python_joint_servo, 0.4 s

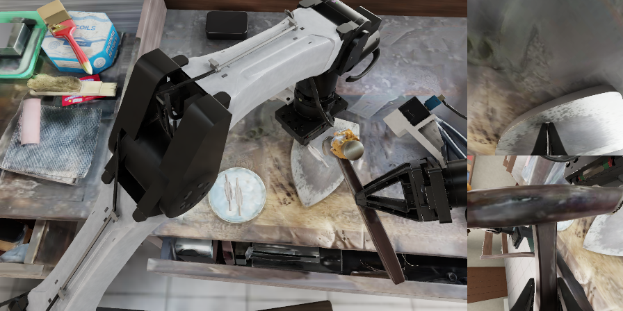R joints -14 96 50 -77 -58 -66, 206 -155 124, -6 90 -44, 50 -35 -79, 25. L joints -43 148 132 -77 7 -84, 342 -92 23, -12 -5 -99, 65 -76 -4, 4. Camera 56 -3 570, 41 6 -91, 7 -100 -4
right.servo_j([-0.252, 1.680, 0.881, -1.346, -1.017, -1.152])
right.gripper.move(0.025)
left.servo_j([-0.745, 2.581, 2.304, -1.348, 0.120, -1.458])
left.gripper.move(0.004)

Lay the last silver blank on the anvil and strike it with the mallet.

right.servo_j([-0.225, 2.074, 1.041, -1.332, -0.990, -1.094])
right.gripper.move(0.000)
left.gripper.move(0.000)
